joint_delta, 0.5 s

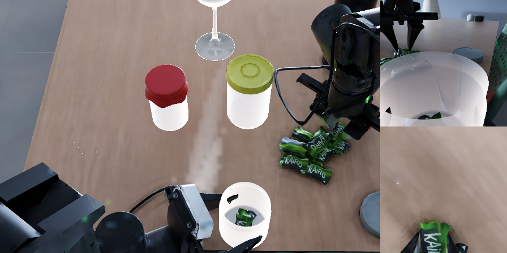R joints 15 142 127 -68 7 57, 492 -188 14, 11 -9 -99, -67 -74 -1, 22. L joints -35 131 37 92 31 3, 318 -21 36, 43 -90 -3, -90 -43 -1, 69. Camera -1 5 705, 58 6 -81, 4 -100 -5

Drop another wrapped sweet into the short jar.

R549399492426511449494 L500500500500500500459
